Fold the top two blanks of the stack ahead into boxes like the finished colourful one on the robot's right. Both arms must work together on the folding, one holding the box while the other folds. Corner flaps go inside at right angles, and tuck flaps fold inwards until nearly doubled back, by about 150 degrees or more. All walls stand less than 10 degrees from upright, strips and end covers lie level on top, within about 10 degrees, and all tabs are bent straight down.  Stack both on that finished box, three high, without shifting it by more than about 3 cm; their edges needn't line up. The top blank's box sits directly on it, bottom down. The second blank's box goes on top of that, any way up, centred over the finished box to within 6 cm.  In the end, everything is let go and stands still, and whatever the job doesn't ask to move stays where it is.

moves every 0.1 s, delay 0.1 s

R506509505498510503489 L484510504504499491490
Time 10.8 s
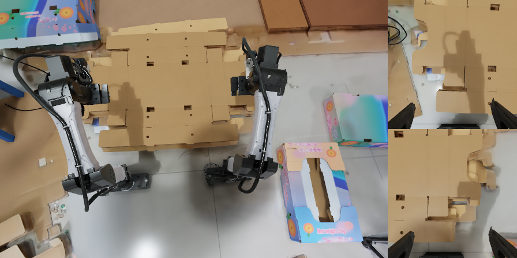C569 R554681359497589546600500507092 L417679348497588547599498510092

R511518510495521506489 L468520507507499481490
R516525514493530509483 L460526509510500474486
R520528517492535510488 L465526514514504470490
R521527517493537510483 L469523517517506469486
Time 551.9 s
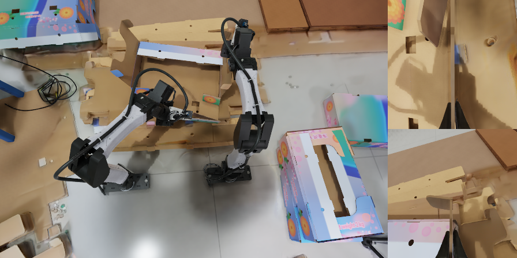C569 R545686417496551586598517494003 L487719345536591518490523403003

R504503500498500488498 L507479509492499495498
R505503500498500489498 L507478510492499495498
R505503500499499489498 L507477511492499495498
R506504500499499490498 L507480510497499495498
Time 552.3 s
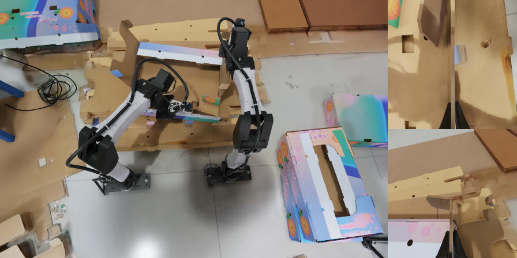C569 R544686417499552585599512494003 L487717347535593504491508401003

R506504500499499490498 L507479510498499495498
R506504500499499489498 L507478511497499495498
R506504500499500489498 L507478513495499495498
R506504500499500489498 L506479512496499495498
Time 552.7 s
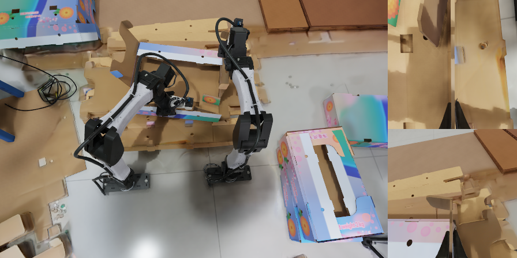C569 R543686417500552585599510494003 L487716348535594495492498400003

R507504500499500490498 L506481511499500495498
R508504500498500491498 L506482509503500495498
R509504500498499492498 L506482508505500495498
R509504501499499492498 L506482507505500495498
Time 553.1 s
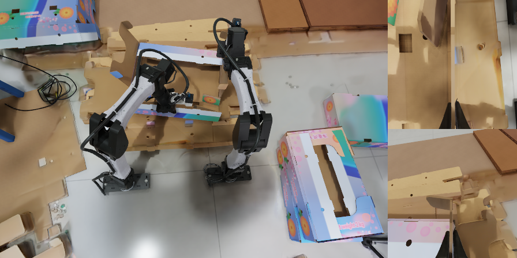C569 R542686417502552585600507494003 L487715349535593489492491401003

R508504500499499493498 L506482507505500495498
R505504500499499494498 L506482507505500495498
R504504500499499496498 L505485507505500496498
R504504500499499497498 L505488506505500496498
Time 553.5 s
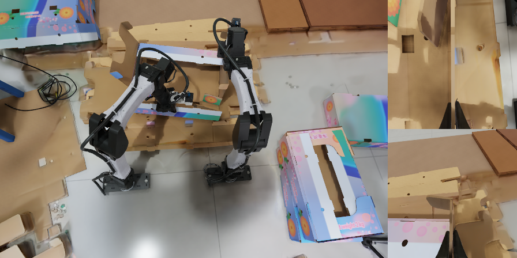C569 R543686417504552585600503494003 L488714350536593489492491401003

R504504500499499497498 L504491504503500497498
R502504500 L503493503503500497498
R502504500 L503494503503500498498
R501504500 L502495502503501499498
